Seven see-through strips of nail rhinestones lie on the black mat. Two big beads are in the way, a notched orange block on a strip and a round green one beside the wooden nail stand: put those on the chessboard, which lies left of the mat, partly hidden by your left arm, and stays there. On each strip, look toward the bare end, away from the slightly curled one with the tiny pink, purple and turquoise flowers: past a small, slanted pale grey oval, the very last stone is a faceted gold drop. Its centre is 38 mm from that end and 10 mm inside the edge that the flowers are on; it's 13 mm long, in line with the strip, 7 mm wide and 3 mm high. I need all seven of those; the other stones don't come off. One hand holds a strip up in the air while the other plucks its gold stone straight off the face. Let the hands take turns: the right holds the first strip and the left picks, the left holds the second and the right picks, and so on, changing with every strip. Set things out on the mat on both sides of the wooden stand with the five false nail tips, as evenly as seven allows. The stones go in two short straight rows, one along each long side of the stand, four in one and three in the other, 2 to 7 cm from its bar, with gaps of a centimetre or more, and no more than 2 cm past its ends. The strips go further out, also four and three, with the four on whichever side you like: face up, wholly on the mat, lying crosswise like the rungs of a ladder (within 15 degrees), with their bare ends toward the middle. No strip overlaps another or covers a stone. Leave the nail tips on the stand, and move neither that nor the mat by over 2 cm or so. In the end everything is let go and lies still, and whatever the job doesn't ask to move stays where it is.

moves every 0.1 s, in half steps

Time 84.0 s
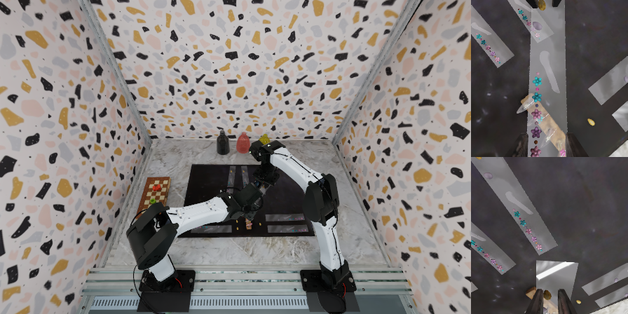C550 R536699369504600499584497445014 L518698344532583545581500442031

R494502500
R494502500
R494502500
R494502500
R494502500
R496502501
hold
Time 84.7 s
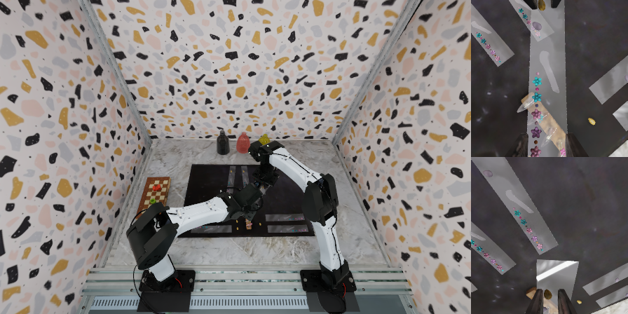C550 R535700369504600499584496446014 L518698344532584545581500442031

hold
hold
R499500502500500500491
R499500502500500500491
hold
hold
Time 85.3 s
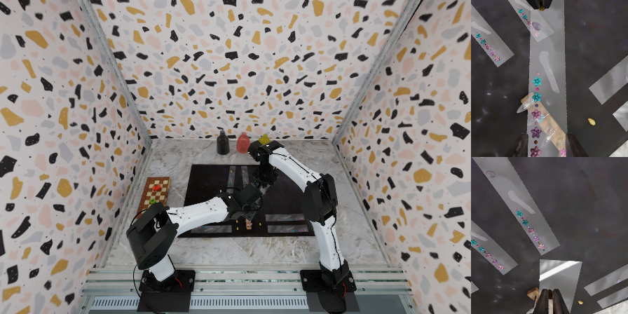C550 R535700369504600499584496446005 L518698344532583545581500442031

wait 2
R501496498502500501506
R502492499
R502484499505500503500
R502476499506500505500
R502466499508500506500
R502456499510500507500
R502450499512500507500 L475500499502512499490
R501446498513500509500 L449502496500526500490
R498456480510488507500 L399506489499550502490
R502470462506476505500 L363516481496568507490
R508488441504462499500 L338526472497580511490
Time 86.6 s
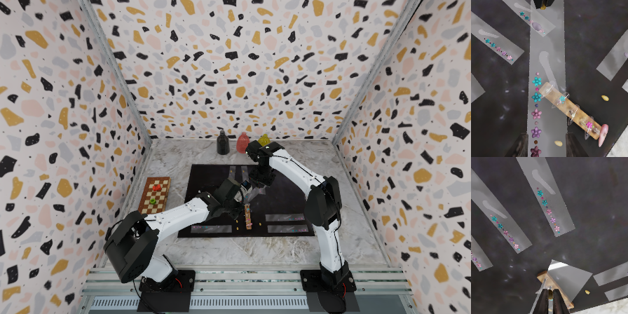C550 R527695366494600504588507453005 L505696345547579538565498424031

R525502435502454491500 L327534469498584515490
R545518431502454485500 L320546468502580520490
R568532433503454474500 L314556468504576522490
R591548432503458466500 L316566468507564525490
R616562433504464455500 L315578466506552527490
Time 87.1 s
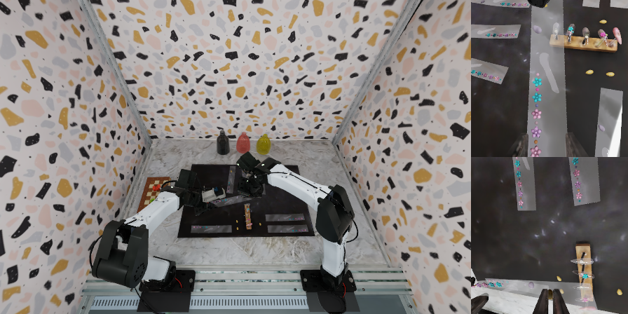C550 R514697353476597508596525488005 L475699347559577524524511404031

R645586431500470444500 L340594458493536527490
R577572442504462470500 L415588443484546511490
R514552469506462492500 L484572436476544496490
R492550488504472499500 L505556444472530489490
R491536505502484501500 L514532454476518488490
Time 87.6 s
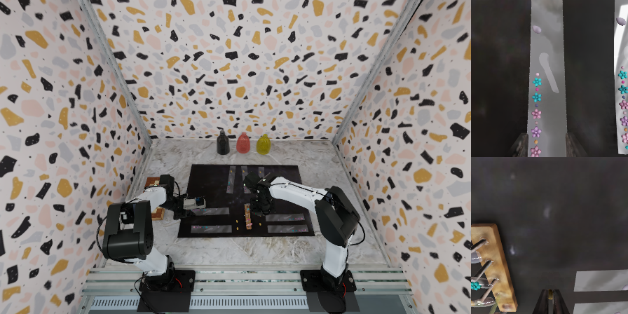C550 R530714341499600499600501503005 L456715343552584512509508401031

R497536505499490498500 L518518462478512488490
R501524502499492498500 L517510464480510489490
R501510502 L515508465481508491490
R499502502504496501500 L515508465481506491490
L515506465481506491490
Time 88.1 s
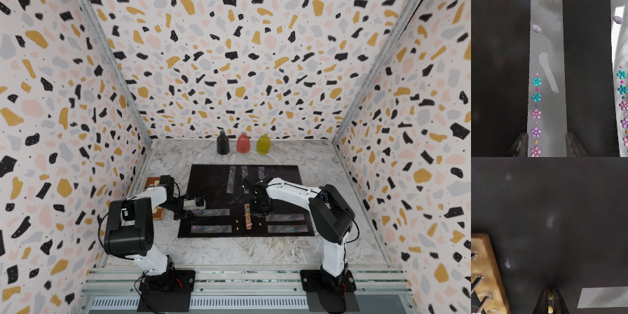C550 R530718342501600498600499505005 L456716343554584510507508401031

L515506465481506491490
L515506465481506491490
L513506467481504493490
R499496502 L511502472484504494490
R499496502 L506500477486502496490
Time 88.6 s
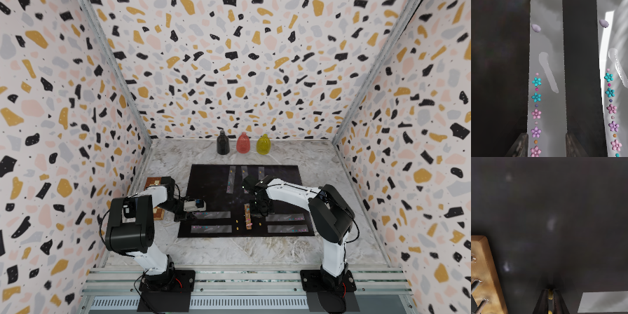C550 R530718342501600499600499506005 L458717340556583504505501400031

R498496501 L504498486491500498490
R500494500 L502498493
R500494500 L501496502
R500494500 L500496506
R500494500 L500496506
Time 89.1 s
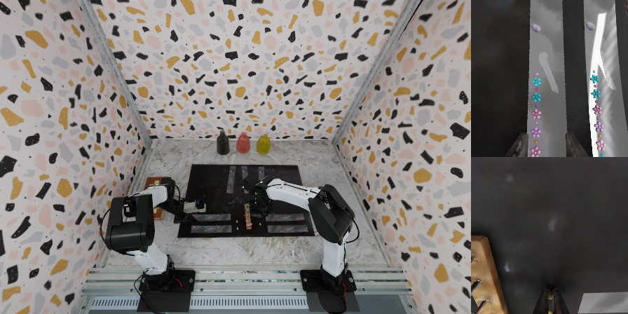C550 R530719342501600499600499506005 L458717338557582500505497400031

R500494500 L500498506
R500496500 L500498506
L500498506
L500498506
L500498506
L500498506
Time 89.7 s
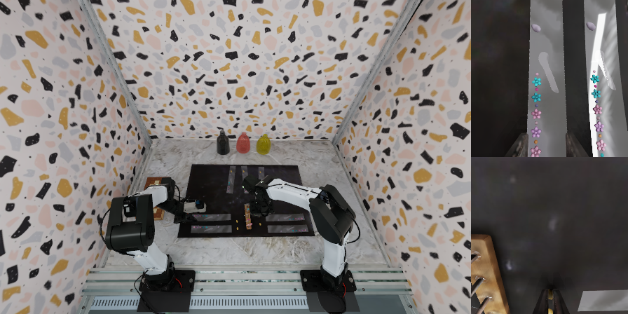C550 R530718342501600500600499506005 L458717338557582501505497400031

L500498506
L499498504
hold
hold
hold
hold
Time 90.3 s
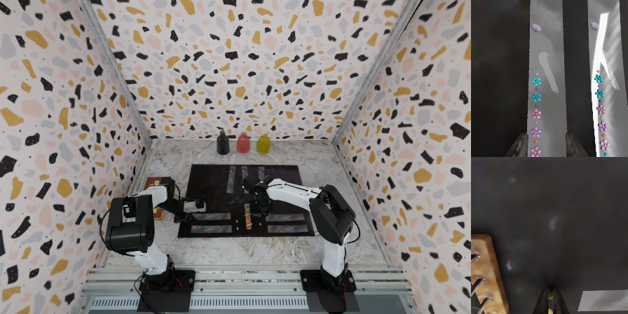C550 R530718342501600500600499506005 L458716339556583502505499400031

R502500499498500501514 L502500499500500500514
R500500500498500501510 L500500500500500500513
R500500500498500501505 L500500500500500500510
hold
hold
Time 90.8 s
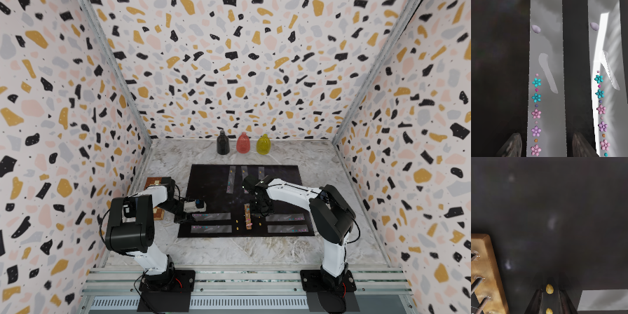C550 R530718342501600500600499506015 L458716339556583502505499400042

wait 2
R493474504506500507500 L500480506511500501500
R488446510512500513500 L499460513520500503500
R487414529529502521500 L501428527532490510500
R490394546541504528500 L506410536538482516500
R503422584556512521513 L520426540519456524494
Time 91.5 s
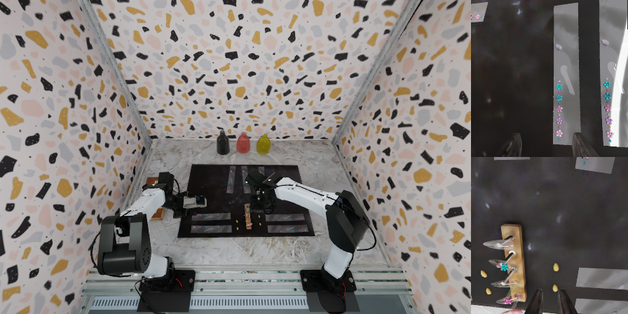C550 R529705344490599512599509507018 L459704343551583520508519402042

R518460620568518512513 L529454542498430528494
R526494649573526502518 L530480547477410528491
R527504661576528497511 L520486557471394529494
R519504655574524496513 L514482563468386526492
R517512645567522493507 L511488553463382523495
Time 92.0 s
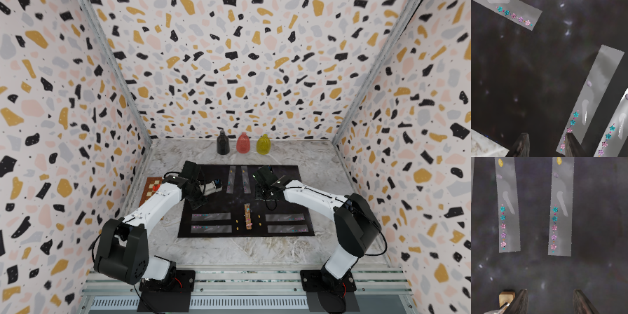C550 R534704365493587549600509498043 L470696352526593528548513413029

R513532602543516492500 L508492543460384520492
R509542566524512491500 L509494533457386517495
R504526543515508494500 L509494524456390513493
R504514530512506497500 L509494518457394508495
R503504524512506499500 L509496510459404503493
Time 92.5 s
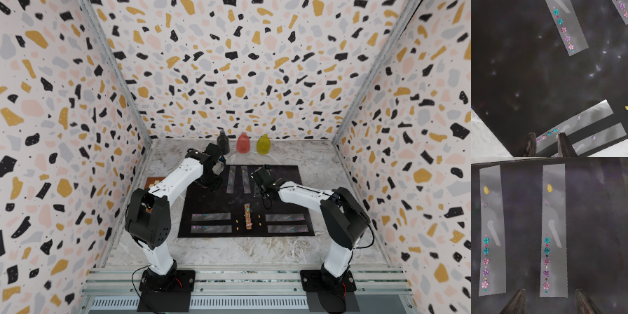C550 R535709373499582557600504495045 L476691362509598517587501451019

R502502522510506499500 L509498504461412501500
R504504520508504500500 L505502496465430502500
R503506518508504500500 L506506492471444500500
R502506516506504500500 L500512485478464502500
R505508509 L496514485484478502500
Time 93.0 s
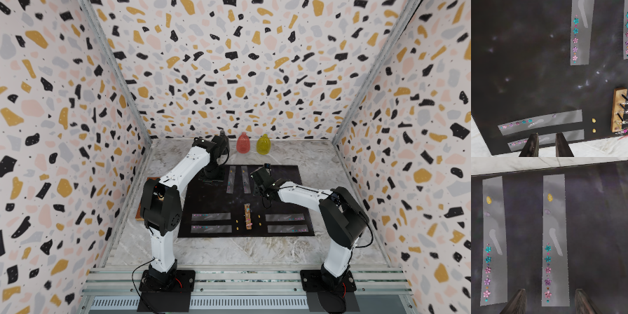C550 R535709376500580560600505494045 L479688365506600504599494491015

R504506505 L495516489488488503500
R502502501 L496516495491494505500
L495516497493496504500
L496514499493498504500
L496514499495498504500
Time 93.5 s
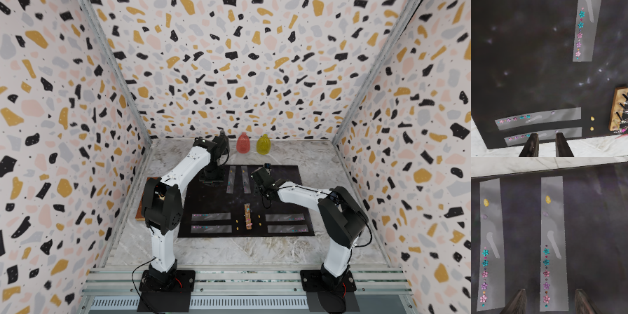C550 R535709376500579561600505493045 L479690363505600501600495495015

L498508501
hold
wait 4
R501518496495498497500
R500536494492498494500
R502544491490498493500
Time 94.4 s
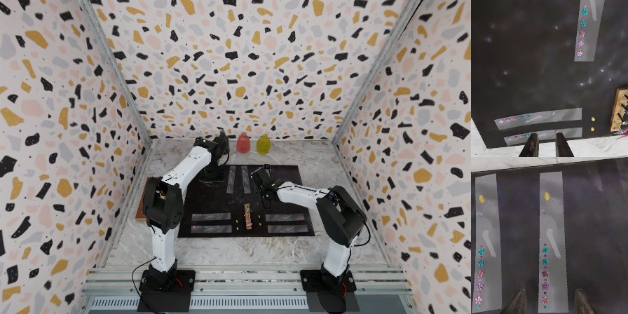C550 R536712376502580559600503493045 L479690363505600500600495496015

R500544492490498493500
R498528494494498495500
R498518494497498497500
R497510497
R495506497
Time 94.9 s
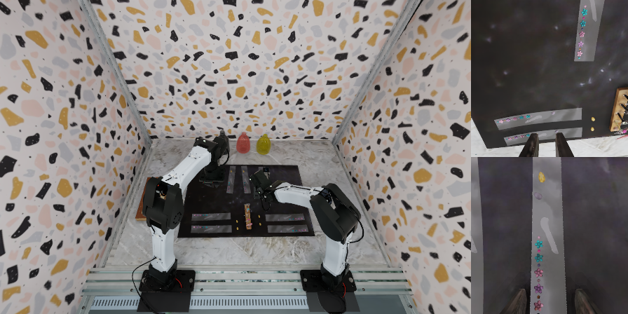C550 R536717375504582556600500493045 L479690363505600500600495496015

R496504499
R496502499
R496502499
R496502499
R496502499
R496502499
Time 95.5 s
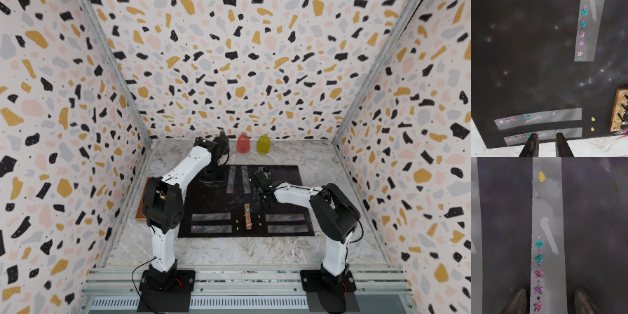C550 R536718375504582556600500493045 L479690363505600500600495496015

hold
hold
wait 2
R500498500500500500475
R500498500500500500475
R500498500500500500486
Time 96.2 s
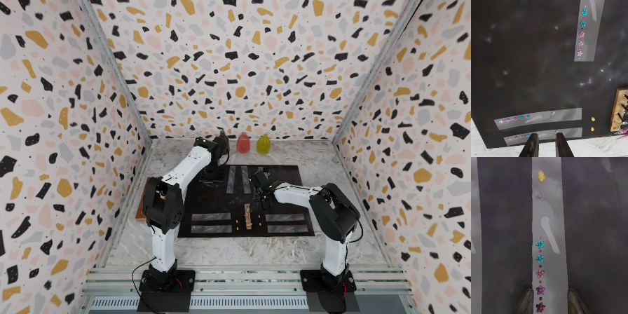C550 R536718375504582556600500493031 L479690363505600500600495496015

R500500500500500500490
R500498500500500500490
R500498500500500500490
R497472503506500505490 L514502504500486500500
R493444506509500510490 L530504510500470500500
R477408486515484515490 L548506513500452500500
R461372465518468518490 L558508513500442500500
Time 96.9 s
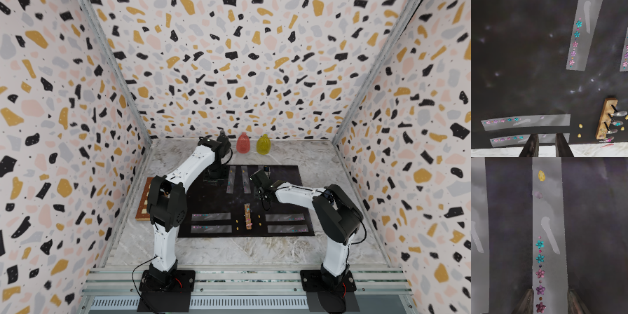C550 R536713374501581559600502496031 L484691366506600501599494509015

R438386422510442512490 L560508512498434501500
R418418388499420502490 L556506513499430502500
R419464369489412491490 L554506514499426502500
R428488367485412484490 L553508510497426503500
R449492394488430487490 L543508506497434503500
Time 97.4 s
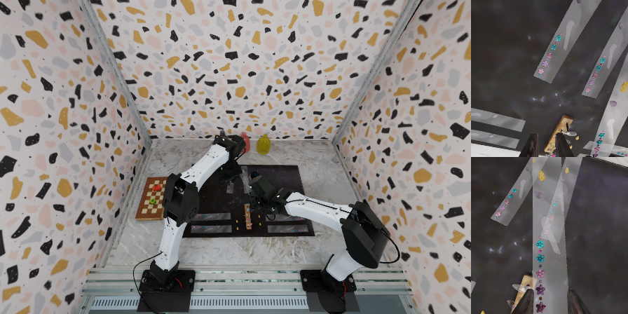C550 R522700355476581554592501540031 L497692370506600504589493546015

R462486417493444491490 L532508503497444503500
R477484448495466497490 L513506496495462506500
R487486468496480501490 L500504494497476505500
R493486481497488503490 L495502491497486505500
R494484487499492504490 L493504491497492505500
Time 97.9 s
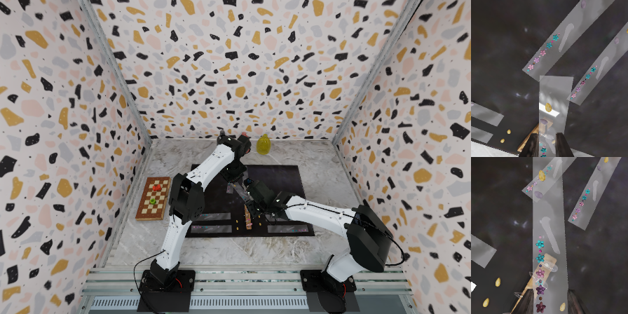C550 R519700349471583547584498555031 L500692371505600504578493562015

R494482487499494504490 L495504491497496505500
R495482489500496506490 L495504491
R495484489500496506490 L496504493
R494490493 L498504494
R496498495 L497502497
